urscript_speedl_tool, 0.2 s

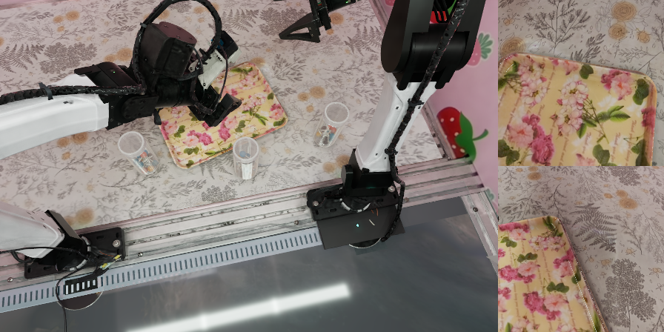R 71 497 527, -91 40 -8, -12 -6 99, 95. L -50 545 380, 57 67 48, 61 5 -79, 86. Camera 710, 1 93 36, 100 -1 0

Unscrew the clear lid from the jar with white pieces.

speedl(in_tool([-0.001, 0.003, 0.000, 0.00, -0.02, 0.00]), a=5) # right
rq_move(0) # right
speedl(in_tool([0.123, 0.175, 0.127, -0.62, -0.12, 0.48]), a=5) # left
rq_move(27) # left
